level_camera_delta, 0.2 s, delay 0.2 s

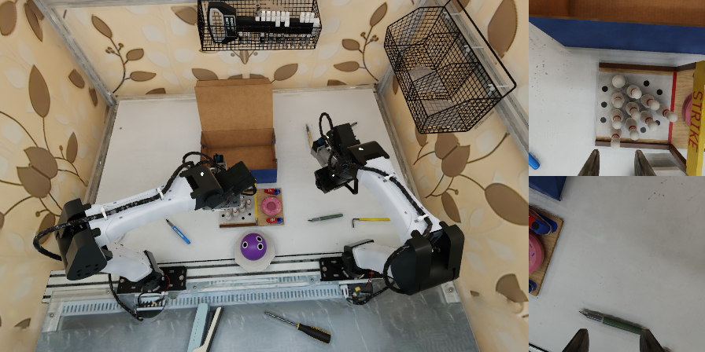R 177 753 384, -19 96 21, 89 7 45, 37. L -126 749 335, -4 92 40, 100 0 9, 27. Camera 889, -1 88 48, 100 1 0

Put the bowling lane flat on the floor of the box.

R526490494495517493503 L557499504505503502497
